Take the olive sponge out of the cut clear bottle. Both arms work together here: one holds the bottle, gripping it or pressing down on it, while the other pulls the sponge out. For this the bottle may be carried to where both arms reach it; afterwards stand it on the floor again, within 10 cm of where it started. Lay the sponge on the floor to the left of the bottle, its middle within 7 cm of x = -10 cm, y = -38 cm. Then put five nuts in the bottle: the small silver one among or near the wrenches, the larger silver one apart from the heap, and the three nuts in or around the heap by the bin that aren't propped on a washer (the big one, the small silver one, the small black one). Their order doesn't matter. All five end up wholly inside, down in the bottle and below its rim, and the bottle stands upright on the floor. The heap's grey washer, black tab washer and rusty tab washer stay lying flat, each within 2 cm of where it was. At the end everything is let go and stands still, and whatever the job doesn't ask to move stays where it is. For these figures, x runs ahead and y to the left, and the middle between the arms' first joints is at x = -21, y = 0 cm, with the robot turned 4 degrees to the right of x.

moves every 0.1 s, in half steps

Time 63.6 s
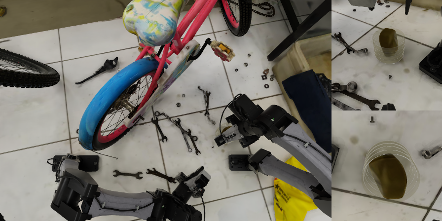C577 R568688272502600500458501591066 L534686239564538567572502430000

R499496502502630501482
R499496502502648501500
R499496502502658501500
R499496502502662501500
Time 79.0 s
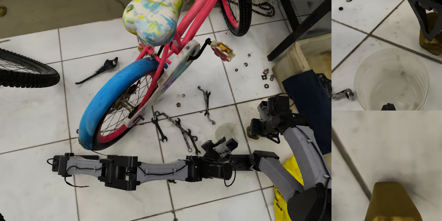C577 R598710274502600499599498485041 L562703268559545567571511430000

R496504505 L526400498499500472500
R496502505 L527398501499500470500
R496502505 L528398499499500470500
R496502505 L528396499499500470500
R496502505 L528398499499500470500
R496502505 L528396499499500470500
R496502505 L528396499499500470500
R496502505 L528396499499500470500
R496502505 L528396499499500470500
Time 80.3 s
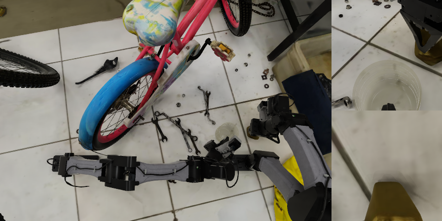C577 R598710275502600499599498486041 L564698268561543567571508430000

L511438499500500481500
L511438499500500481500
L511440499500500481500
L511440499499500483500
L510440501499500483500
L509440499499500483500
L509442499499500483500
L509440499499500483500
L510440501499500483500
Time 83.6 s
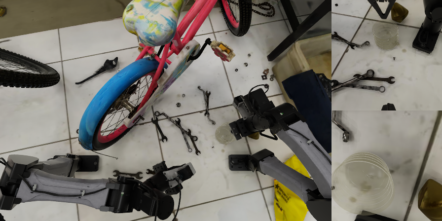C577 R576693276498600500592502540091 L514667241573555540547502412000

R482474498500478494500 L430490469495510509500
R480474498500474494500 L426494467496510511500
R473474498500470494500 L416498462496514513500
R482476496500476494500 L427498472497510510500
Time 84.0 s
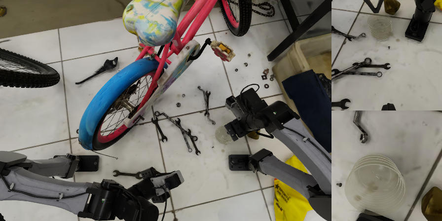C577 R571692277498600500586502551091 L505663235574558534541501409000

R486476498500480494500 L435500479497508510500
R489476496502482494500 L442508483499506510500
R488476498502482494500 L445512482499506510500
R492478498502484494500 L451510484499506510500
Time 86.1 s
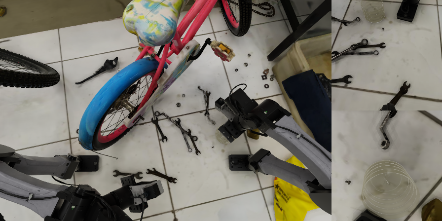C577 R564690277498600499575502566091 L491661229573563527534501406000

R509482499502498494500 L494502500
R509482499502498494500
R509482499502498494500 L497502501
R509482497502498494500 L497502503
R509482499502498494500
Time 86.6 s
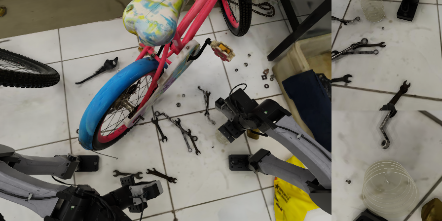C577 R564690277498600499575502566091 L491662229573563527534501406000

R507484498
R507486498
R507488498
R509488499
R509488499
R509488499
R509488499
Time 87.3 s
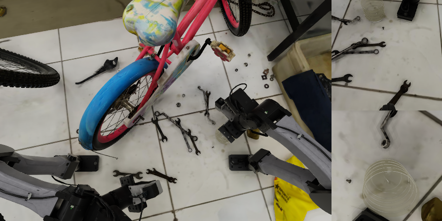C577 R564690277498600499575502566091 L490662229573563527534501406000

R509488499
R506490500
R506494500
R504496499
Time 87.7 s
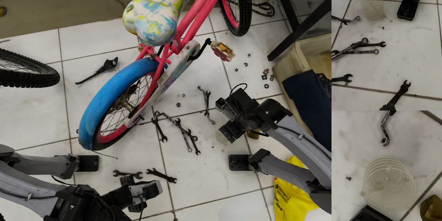C577 R565688276499600499575501566091 L490662229573563527534501406000

R504498501
R504498501
R503498503
R503498503
R489520515
R474544527
R474542527
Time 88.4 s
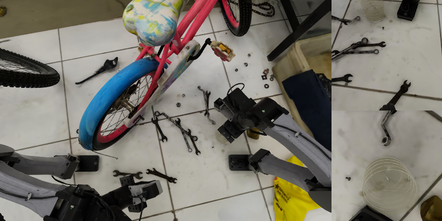C577 R564691277501600497574501567091 L490662229573563527534501406000

R474562529
R476576528506504502500
R482566522
R485576520506504502500
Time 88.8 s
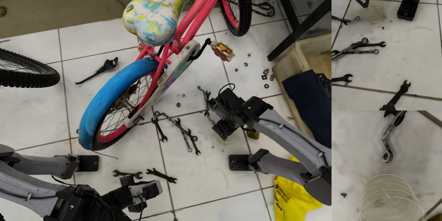C577 R561699279502600496573501568091 L490662229573563527534501406000

R487580519507504504500
R491570514508504502500
R494556513506504502500
R491540516509504505500
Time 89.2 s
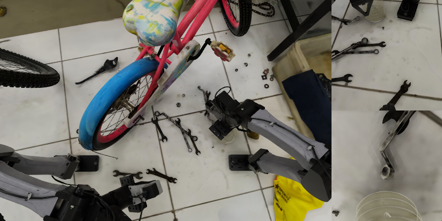C577 R560707280501600497573501568091 L490662229573563527534501406000

R494536513508504502500
R498536508
R503528503
R508522496
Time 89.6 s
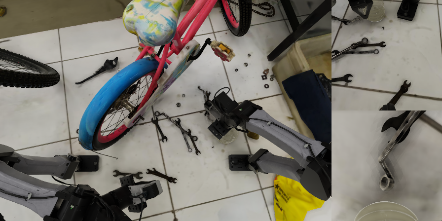C577 R560710280500600498573501568091 L490662229573563527534501406000

R517518487
R521516480
R525510476506504502500
R524508478506504502500
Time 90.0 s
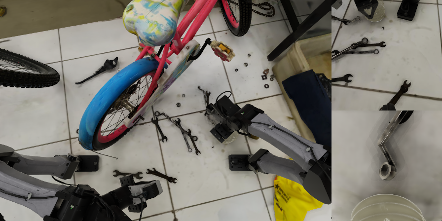C577 R563712277501600498573501568091 L490662229573563527534501406000

R523508482506504502500
R520508485
R520510485
R518508485
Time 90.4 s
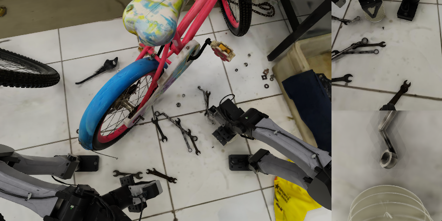C577 R565712275500600499573501568091 L490662229573563527534501406000

R521510482
R521510482
R523510480
R520510483
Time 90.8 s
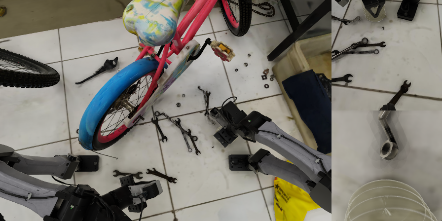C577 R566712273499600500573501568091 L490662229573563527534501406000

R517508487
R516508489
R514510490
R514510490
R514510490
R514510490
R514510490
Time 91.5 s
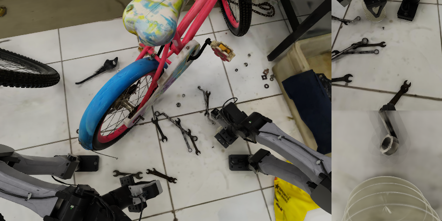C577 R567712272500600500573501568091 L490662229573563527534501406000

R511506493
R506502500
hold
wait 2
R502500501500502500494
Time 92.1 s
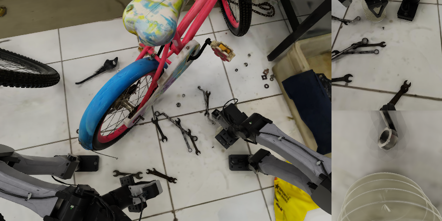C577 R568713272500600500573500568090 L490662229573563527534501406000

R502500501500502500494
R502500501500502500489
R502500501500502500489
R503500499500502500494
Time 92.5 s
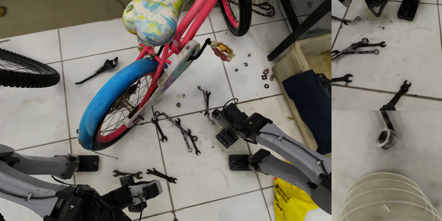C577 R568713272500600500574500568087 L490662229573563527534501406000

R501500498500502500494
R501502498500502500494
R501502498500502500504
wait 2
R500454500
R500408500
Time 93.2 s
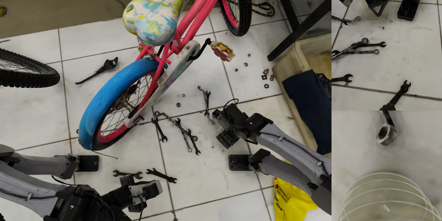C577 R568711271501600499574500568087 L490662229573563527534501406000

R515372511500498500500
R530360523
R562408522495492496500
R580454518492482493500
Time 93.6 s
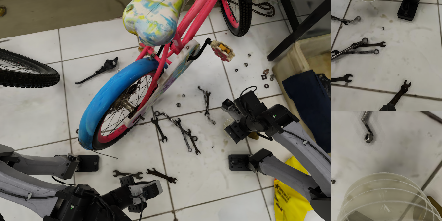C577 R573693277499600503577499564087 L490662229573563527534501406000

R585482522491476495500
R555488518494474498500
R549486529500470500500
R550486540502468501500
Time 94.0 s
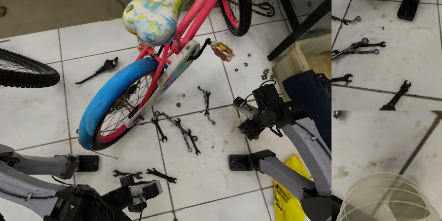C577 R585692280501600499574499568087 L490662229573563527534501406000

R565488551501472503500
R547490543499474502500
R546492547501472503500
R551490555506472502500
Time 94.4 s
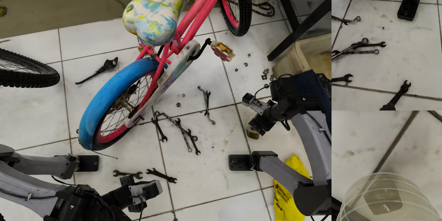C577 R595692284502600497570501572087 L490662229573563527534501406000

R567490564506474502500
R551492557508476502500
R552494561508474501500
R559494564510474501500
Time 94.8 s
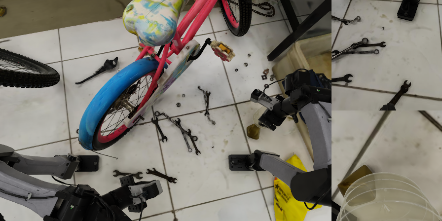C577 R604692289501600495565503576087 L490662229573563527534501406000

R573494572510476501500
R557496563510478501500
R543522554508478501500
R536548550508480501500
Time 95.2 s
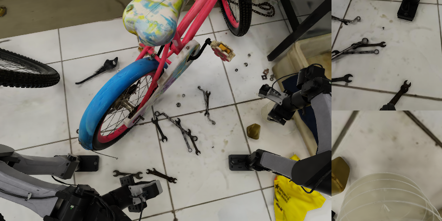C577 R613693294501600496561502580087 L490662229573563527534501406000

R539564549508484501500
R529554539506486500500
R515552530506488500500
R508548528509490499500
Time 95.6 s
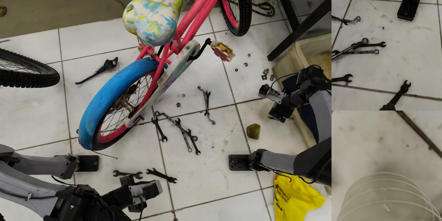C577 R617701297501600497558502582087 L490662229573563527534501406000

R506554521506494500500
R504552520504494501500
R505544523506494500500
R506536521506496500500
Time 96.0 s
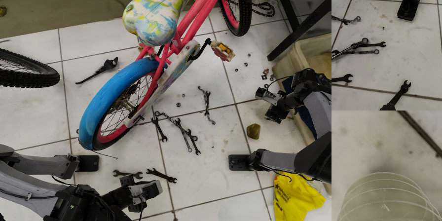C577 R617707298501600497557501582087 L490662229573563527534501406000

R505528518504496501500
R505526518
R505528516
R504530514
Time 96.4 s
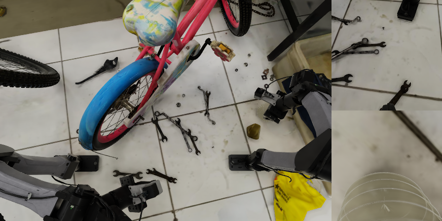C577 R617709298501600498557501582087 L490662229573563527534501406000

R503530511
R502524513
R502518513
R502514513
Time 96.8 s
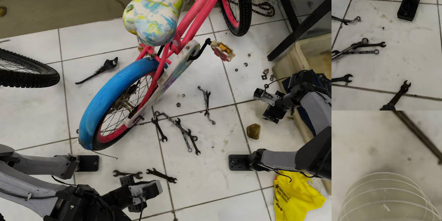C577 R617711299502600498557501582087 L490662229573563527534501406000

R501514511
R501514509
R499510508
R500508506
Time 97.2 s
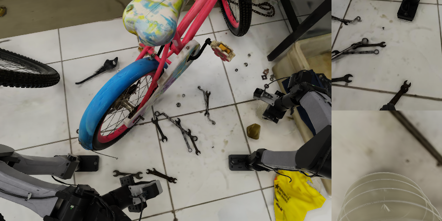C577 R617712299502600498556500583087 L490662229573563527534501406000

R500508506
R500508506
R500508506
R498508506
R499506504
R499502504
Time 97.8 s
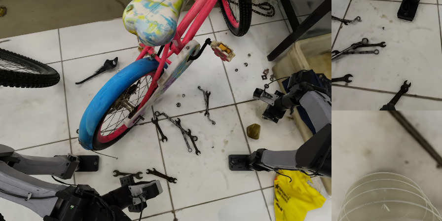C577 R618713299502600498556501583087 L490662229573563527534501406000

R497502503
R497502503
R497502503
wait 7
R497500501502500501514
R497500501502500501506
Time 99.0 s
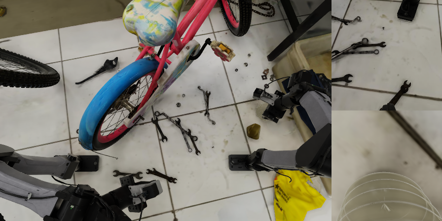C577 R618713300501600499555500583089 L490662229573563527534501406000

hold
hold
hold
hold
R473464512
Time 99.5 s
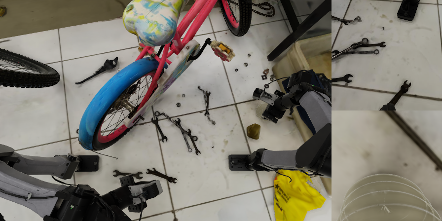C577 R617713300501600499555500583091 L490662229573563527534501406000

R447430527
R443398545501496503500
R454376557503496503500
R466410558500494506500
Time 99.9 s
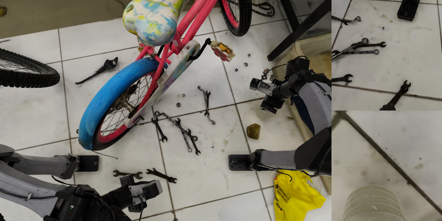C577 R610700311501600505549495587091 L490662229573563527534501406000

R465456554493492508500
R458496551486486510500
R466504533489490509500
R470494547496488507500
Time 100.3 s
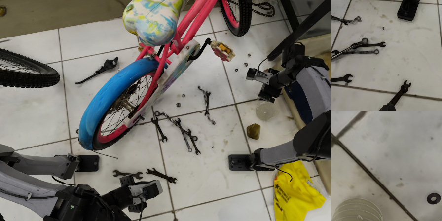C577 R606699320497600502544500590091 L490662229573563527534501406000

R471486558500486506500
R464488579502480507500
R469494555500484506500
R469496551498482508500
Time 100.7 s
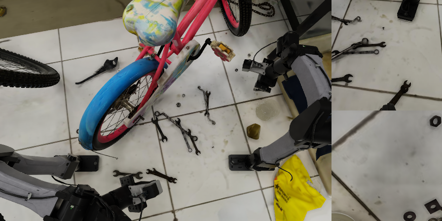C577 R602699331494600503537499593091 L490662229573563527534501406000

R467494556498480508500
R464494570499478508500
R468496553498482506500
R471496537496484505500
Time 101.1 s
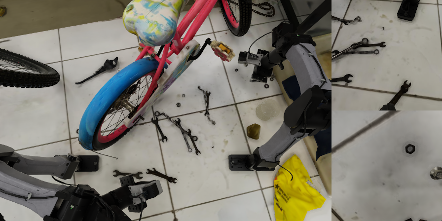C577 R598700342491599505529498596091 L490662229573563527534501406000

R475492530494484504500
R475492530496486505500
R477496524496488505500
R479496514494490504500
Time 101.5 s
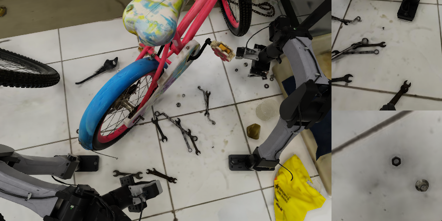C577 R596700348489599505523498597091 L490662229573563527534501406000

R482496511494490504500
R482494511494490504500
R482496509495492503500
R482496509495492503500
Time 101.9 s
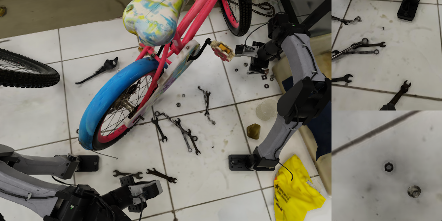C577 R594700352488599505520498598091 L490662229573563527534501406000

R483496507495492503500
R486496504495494503500
R488496498495496503500
R490496492493496502500
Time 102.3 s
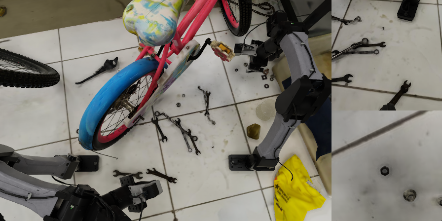C577 R594701353487599505519498598091 L490662229573563527534501406000

R490496492493496502500
R492496493495498503500
R492496493
R492496493
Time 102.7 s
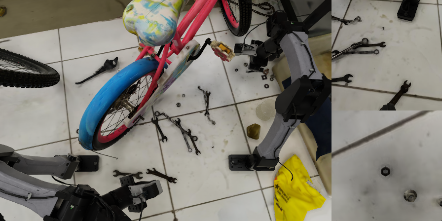C577 R593701353487599504518498598091 L490662229573563527534501406000

R492496493
R492496493
R492496493
R492496493
R493496496
R495498496
R497500497
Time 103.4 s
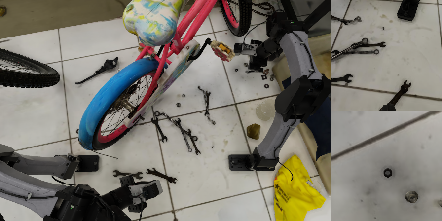C577 R593700353486599503518499598091 L490662229573563527534501406000

hold
hold
hold
hold
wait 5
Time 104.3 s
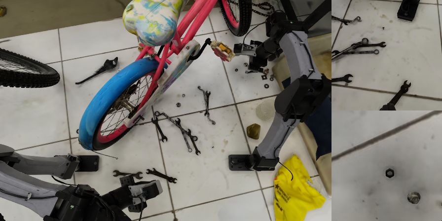C577 R592700352486599502518500598091 L490662229573563527534501406000

R491528503501500498460
R484556505501500498460
R479574508500500500462
R484580510501502498483
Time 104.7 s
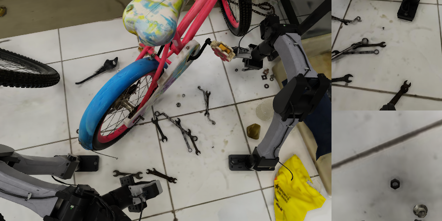C577 R589706351486599499515503599039 L490662229573563527534501406000

R492570516504504499491
R497552516507506498500
R499538516507506498500
R499532515507506498500
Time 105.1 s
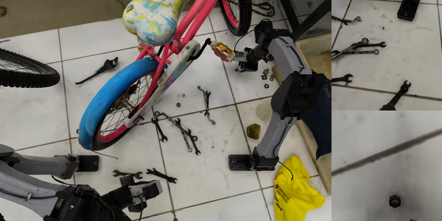C577 R588713352486599500515502599035 L490662229573563527534501406000

R501528511504506499500
R502528507503506499500
R503526505503506499500
R501526504503506499500
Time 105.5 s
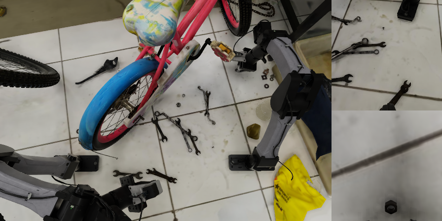C577 R588715353486599501515501599035 L490662229573563527534501406000

R501526503503506499500
R501526504503506499500
R501530504
R499532504
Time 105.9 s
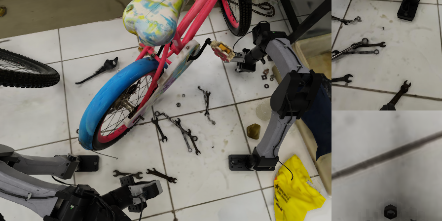C577 R588716353486599501515501599035 L490662229573563527534501406000

R499534502
R499534502
R501528503
R503522505503506499500
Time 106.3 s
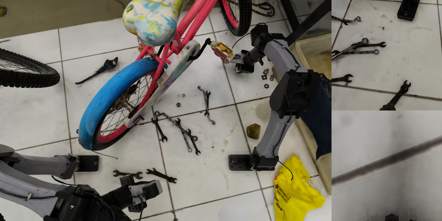C577 R587719353486599501515501599035 L490662229573563527534501406000

R503516503503506499500
R503514503
R501514503
R502516501
R502516501
R502516501
R504514501
R504514501
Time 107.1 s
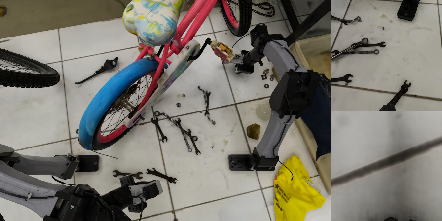C577 R587720353486599501515501599035 L490662229573563527534501406000

R503510503
R503508503
R503508503
R503508503
R503508503
R503508503
R504508501
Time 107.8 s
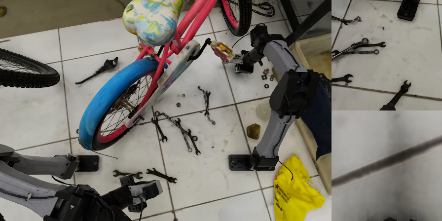C577 R587720353486599502516501599035 L490662229573563527534501406000

R502508501
R503506499
R502504501
R502504501
